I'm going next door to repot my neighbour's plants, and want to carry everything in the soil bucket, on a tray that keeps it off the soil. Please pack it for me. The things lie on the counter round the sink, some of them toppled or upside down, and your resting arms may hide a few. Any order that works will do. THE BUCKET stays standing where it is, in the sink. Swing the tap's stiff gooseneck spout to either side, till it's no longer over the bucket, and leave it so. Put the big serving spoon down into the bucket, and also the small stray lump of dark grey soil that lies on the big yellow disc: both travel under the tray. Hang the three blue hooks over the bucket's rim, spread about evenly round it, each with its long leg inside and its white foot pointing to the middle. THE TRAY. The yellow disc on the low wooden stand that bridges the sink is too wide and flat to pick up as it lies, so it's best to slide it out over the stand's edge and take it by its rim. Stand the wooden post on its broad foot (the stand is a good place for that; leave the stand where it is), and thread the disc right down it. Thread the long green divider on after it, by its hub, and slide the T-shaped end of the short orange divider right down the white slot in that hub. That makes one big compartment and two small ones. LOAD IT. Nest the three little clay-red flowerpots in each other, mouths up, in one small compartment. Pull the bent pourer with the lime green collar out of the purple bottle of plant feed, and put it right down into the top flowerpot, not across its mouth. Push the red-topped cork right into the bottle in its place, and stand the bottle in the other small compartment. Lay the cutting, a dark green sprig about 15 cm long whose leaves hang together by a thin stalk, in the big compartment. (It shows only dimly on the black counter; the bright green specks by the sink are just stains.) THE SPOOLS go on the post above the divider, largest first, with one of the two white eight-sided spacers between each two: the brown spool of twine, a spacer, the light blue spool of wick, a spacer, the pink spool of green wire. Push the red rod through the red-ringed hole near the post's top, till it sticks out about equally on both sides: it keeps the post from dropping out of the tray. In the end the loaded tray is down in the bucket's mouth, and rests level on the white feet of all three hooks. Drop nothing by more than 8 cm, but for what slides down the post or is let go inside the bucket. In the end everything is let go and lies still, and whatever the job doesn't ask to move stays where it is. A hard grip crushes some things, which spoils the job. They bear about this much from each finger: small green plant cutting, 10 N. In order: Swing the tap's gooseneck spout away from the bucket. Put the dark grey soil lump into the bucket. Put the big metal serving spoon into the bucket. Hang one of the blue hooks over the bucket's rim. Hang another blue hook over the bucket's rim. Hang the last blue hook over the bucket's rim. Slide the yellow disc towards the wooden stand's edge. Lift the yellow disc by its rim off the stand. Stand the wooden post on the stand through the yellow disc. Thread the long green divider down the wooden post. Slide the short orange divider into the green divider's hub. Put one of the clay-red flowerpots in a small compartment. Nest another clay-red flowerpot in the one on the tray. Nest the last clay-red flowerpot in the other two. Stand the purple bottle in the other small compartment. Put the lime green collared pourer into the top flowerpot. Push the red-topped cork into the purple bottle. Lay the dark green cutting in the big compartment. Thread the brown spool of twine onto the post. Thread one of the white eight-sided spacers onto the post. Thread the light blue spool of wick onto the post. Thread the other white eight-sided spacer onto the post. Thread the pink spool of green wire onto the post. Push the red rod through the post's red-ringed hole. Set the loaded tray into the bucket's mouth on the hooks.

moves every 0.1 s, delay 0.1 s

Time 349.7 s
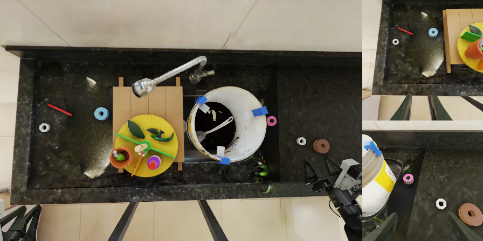C584 R626642232485552584599503516074 L420609208498583556600500502030

R535506497503500497500
R534505497503500496500
R538505497503499496500
R545510496503500496500
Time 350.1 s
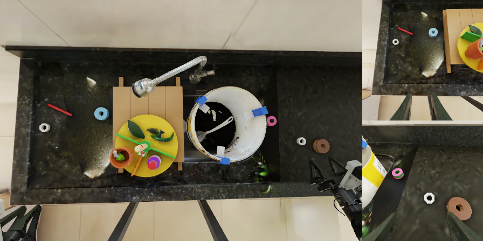C584 R636648230485551584599503516074 L420609208498583556600500502030

R536507496502500496500
R534507496502500497500
R538506497503499496500
R544510496503500496500
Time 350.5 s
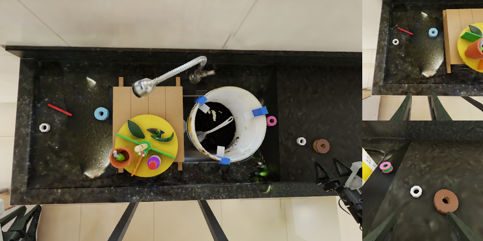C584 R646653229485551584599503516074 L420609208498583556600500502030

R535507494502500496500
R529509497502500497500
R525510502502500497500
R524512503
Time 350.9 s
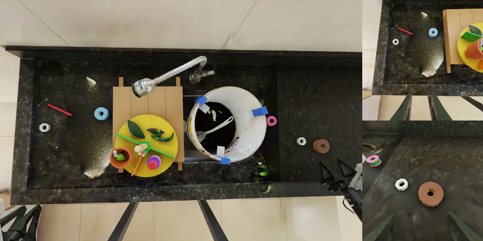C584 R655659227485551585599502516074 L420609208498583556600500502030

R519513501500500500500
R513506504
R509499506502500498500
R507496508502500497500
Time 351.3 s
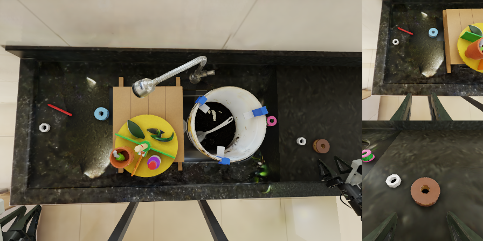C584 R657664228484552584599504517074 L420609208498583556600500502030

R507496508502500497500
R504497509
R502498511
R502498511501500499500
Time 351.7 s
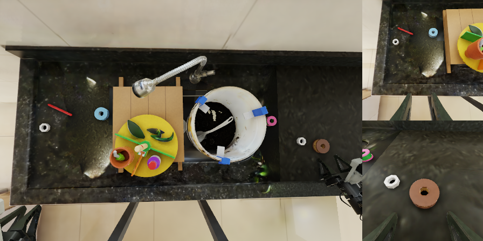C584 R657664230484551585598501518074 L420609208498583556600500502030

R502499508
R505499505
R507497503
R508496503
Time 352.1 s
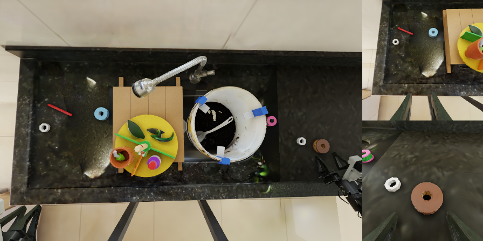C584 R656665232483551584598502519074 L420609208498583556600500502030

R508496503
R508496503
R507497502
R505498501
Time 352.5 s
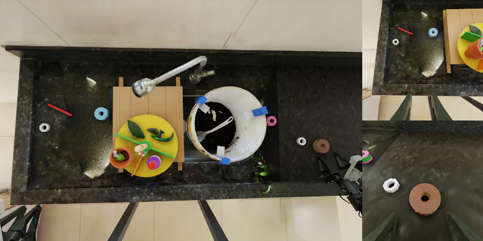C584 R657664232484550585598501518074 L420609208498583556600500502030

R503500500
hold
hold
hold
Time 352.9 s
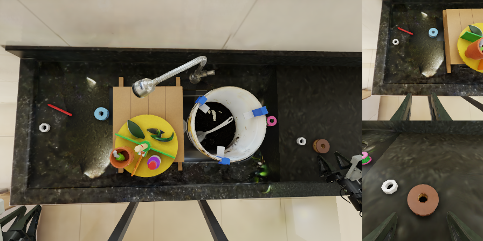C584 R657664232484551585598501518074 L420609208498583556600500502030

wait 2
R499504506
R498507512
R496508513
R493509514
R494507512500499501500
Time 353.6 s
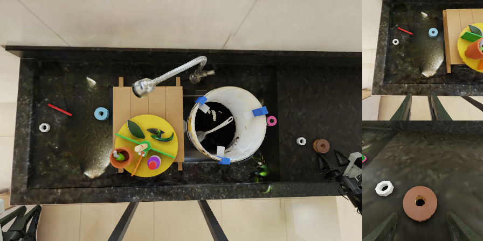C584 R658666236485551585598500517074 L420609208498583556600500502030

R495506511
R495505510
R495505509
R496504509
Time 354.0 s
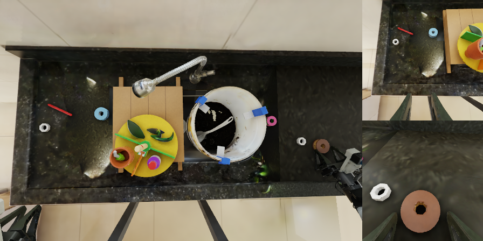C584 R657668239485550585598500518074 L420609208498583556600500502030

R496504510
R496503508
R496502505
R497501503
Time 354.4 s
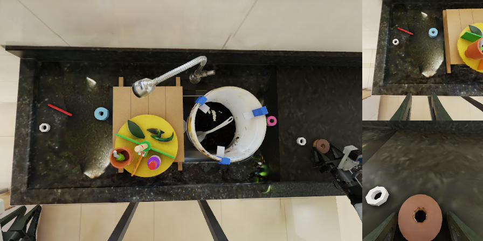C584 R657669241484550585598501518074 L420609208498583556600500502030

R498501502
R498501502
R497501502
R497501502
R498500502
hold
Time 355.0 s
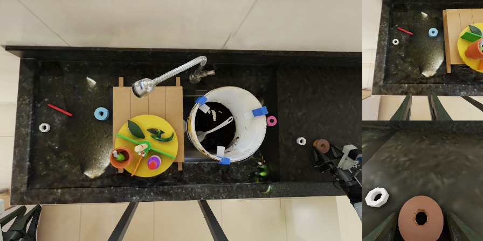C584 R656669241484550585598501518074 L420609208498583556600500502030

hold
hold
R500500500500500500460
R500500500500500500460
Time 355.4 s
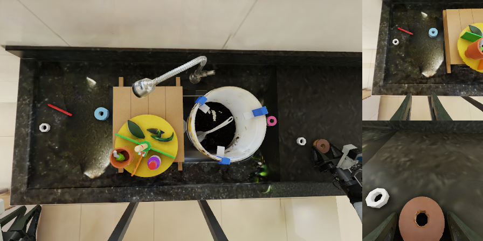C584 R656669241484550585598501518057 L420609208498583556600500502030

R500500500500500500460
R500500500500500500460
R500500500500500500460
hold
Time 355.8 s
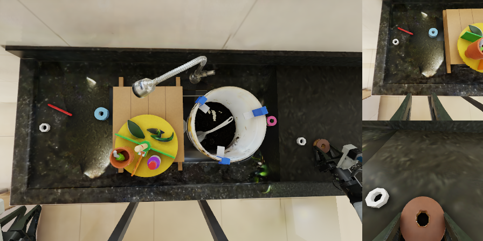C584 R656669241484550585598501518057 L420609208498583556600500502030

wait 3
R497480498
R494461497
R475450497501495500490
R459441499504491498490
R452447501505489497490
R449458500505488497490
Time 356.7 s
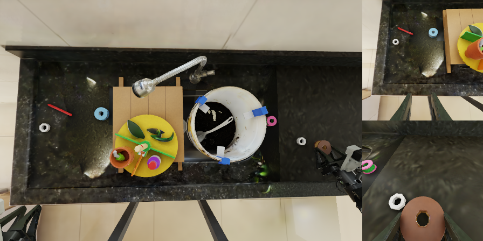C584 R647658241479551583597503523057 L420609208498583556600500502030

R451469496504489498490
R466477495503492499490
R466475495503492499490
R462472495504492498490
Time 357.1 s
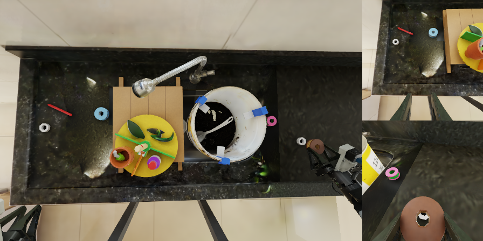C584 R635655241472551581595504530057 L420609208498583556600500502030

R454469495504490498490
R466471498504492498490
R466472497504492498490
R462474494504492499490
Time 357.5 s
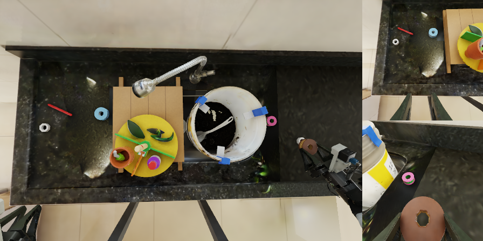C584 R624650241467551579593503537057 L420609208498583556600500502030

R454473493503491499490
R465475495504492499490
R465474495504492499490
R462476493503492500490
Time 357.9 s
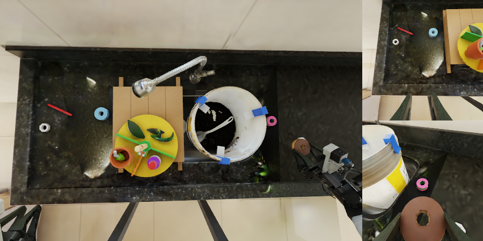C584 R614646241461551577590503544057 L420609208498583556600500502030

R453474492503491500490
R465477494504493499490
R465477493502493499490
R463479492501494500490
